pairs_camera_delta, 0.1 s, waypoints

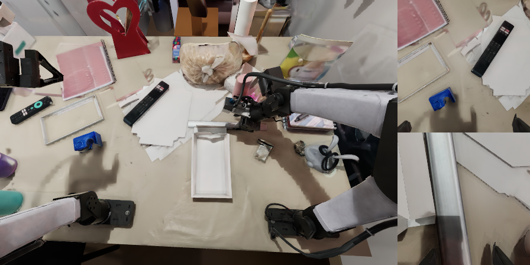R 142 -41 611, -48 21 85, 19 -92 34, 50. L -342 -117 338, 6 -10 99, 100 5 -6, 92. Camera 580, -2 -37 -93

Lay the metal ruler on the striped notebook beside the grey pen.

R: position x=+5 y=+14 z=+7 rotation rx=-2.3 ry=+1.7 rz=+1.4 grip=-1 | L: position x=+0 y=+0 z=+0
